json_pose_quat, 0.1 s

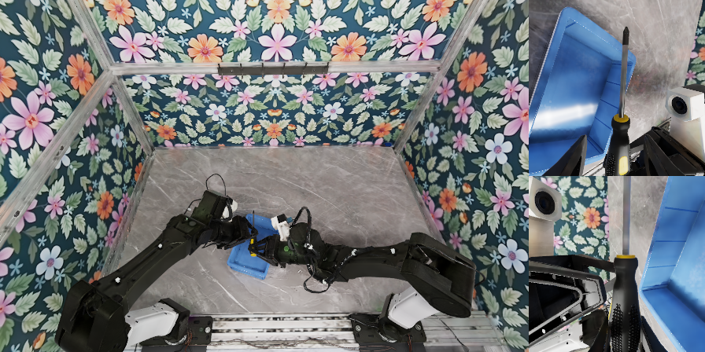R 191 80 129, 24 90 -36, -1 -37 -93, 24. L 233 99 138, 24 -63 -74, 6 -75 66, 50. Camera -130 48 876, 63 0 -78, -1 -100 -1
{"right": {"position": [0.191, 0.080, 0.129], "rotation": [0.556, -0.822, 0.071, -0.098], "gripper": 0.024}, "left": {"position": [0.233, 0.099, 0.138], "rotation": [0.348, 0.929, 0.073, 0.102], "gripper": 0.050}}

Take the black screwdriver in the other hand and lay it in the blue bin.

{"right": {"position": [0.191, 0.080, 0.128], "gripper": 0.000}, "left": {"position": [0.240, 0.093, 0.136], "rotation": [0.356, 0.925, 0.074, 0.112], "gripper": 0.046}}
